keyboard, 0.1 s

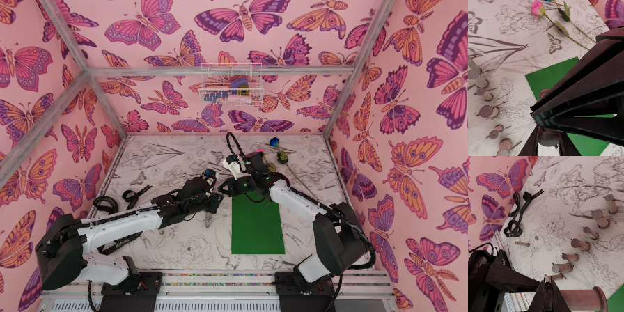R -54 706 414, -82 55 15, 54 65 53, 6. L -60 726 390, 54 65 54, 83 -31 -46, 19. Camera 882, 0 78 63, 100 1 0

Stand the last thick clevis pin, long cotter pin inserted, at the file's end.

R> f1 s2 x6 L> x19
